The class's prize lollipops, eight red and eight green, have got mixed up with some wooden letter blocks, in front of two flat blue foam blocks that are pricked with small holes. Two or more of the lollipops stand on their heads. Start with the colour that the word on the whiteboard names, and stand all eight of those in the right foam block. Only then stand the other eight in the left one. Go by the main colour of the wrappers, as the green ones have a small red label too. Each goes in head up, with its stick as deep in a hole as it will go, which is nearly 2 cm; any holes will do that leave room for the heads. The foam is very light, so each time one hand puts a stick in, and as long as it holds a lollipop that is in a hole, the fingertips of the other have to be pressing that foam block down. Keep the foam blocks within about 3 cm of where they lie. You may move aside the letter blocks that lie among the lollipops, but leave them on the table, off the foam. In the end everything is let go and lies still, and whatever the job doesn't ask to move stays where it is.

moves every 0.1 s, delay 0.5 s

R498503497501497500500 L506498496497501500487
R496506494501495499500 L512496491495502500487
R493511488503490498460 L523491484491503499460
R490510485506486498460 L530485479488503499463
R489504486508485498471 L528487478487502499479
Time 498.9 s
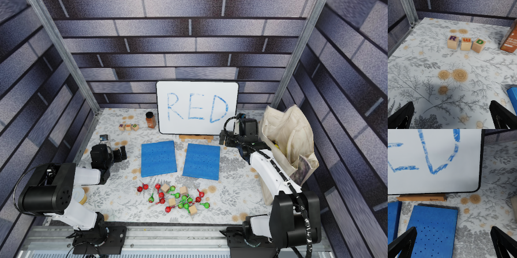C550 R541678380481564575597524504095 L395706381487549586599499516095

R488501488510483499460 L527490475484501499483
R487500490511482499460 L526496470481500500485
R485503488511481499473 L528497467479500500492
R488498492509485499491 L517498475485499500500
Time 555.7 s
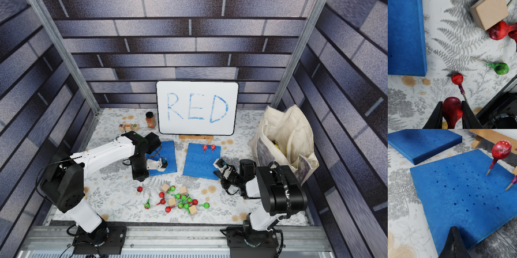C550 R523717353431550552559499581000 L437699337488599492529496404025

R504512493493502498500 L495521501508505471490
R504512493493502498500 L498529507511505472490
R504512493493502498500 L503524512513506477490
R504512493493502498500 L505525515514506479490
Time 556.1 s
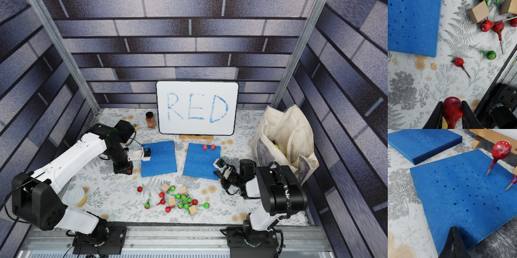C550 R523717353431550552559499581000 L428686338511599497533493406025

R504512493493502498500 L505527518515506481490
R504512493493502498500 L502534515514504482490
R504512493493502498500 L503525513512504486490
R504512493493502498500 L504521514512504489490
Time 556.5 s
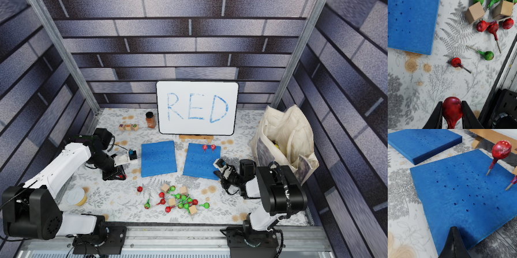C550 R523717353431550552559499581000 L421694335533594497535485408025

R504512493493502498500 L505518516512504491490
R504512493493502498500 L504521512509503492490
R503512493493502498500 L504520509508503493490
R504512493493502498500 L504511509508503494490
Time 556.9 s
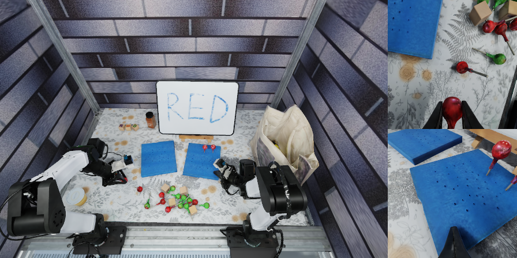C550 R523717353431550552559499581000 L420705336547588502533484407025

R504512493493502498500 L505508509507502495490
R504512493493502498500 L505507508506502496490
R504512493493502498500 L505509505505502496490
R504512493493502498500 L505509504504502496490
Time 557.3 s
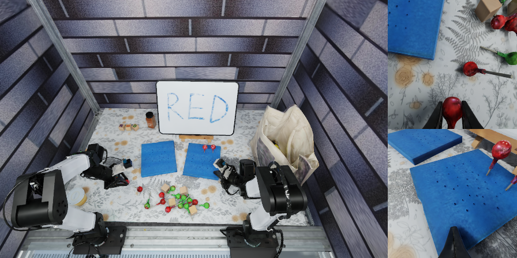C550 R523717353431550552559498581000 L419713337553585505531486406025

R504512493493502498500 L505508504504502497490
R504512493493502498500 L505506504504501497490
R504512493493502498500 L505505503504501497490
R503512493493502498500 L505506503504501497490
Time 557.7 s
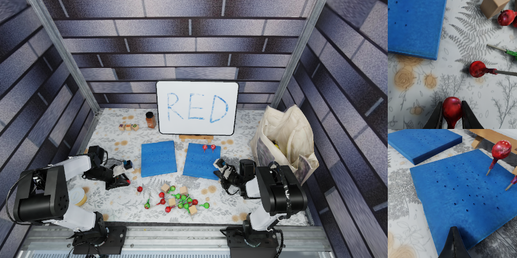C550 R523717353431550552559498581000 L419716338554584507530488405025

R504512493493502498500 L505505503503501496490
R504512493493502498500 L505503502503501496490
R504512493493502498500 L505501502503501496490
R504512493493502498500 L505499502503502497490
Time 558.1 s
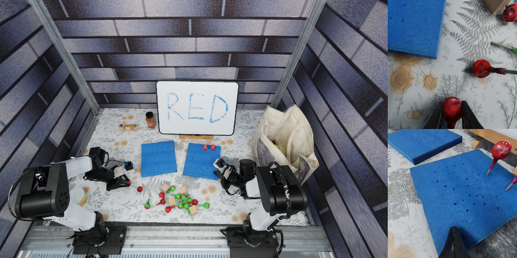C550 R523717353431550552559498581000 L419719339554584507530489405025

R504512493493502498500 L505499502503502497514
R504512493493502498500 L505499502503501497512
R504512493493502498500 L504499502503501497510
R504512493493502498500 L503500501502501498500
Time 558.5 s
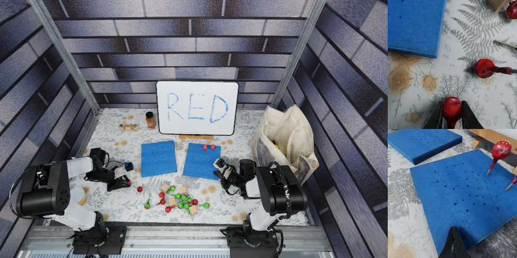C550 R523717353431550552559498581000 L419720339554584508530489405025

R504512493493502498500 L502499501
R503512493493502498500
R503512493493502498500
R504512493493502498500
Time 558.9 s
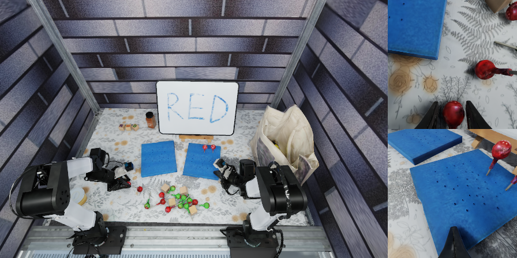C550 R523717353431550552559498581000 L420720339555583508529490405036

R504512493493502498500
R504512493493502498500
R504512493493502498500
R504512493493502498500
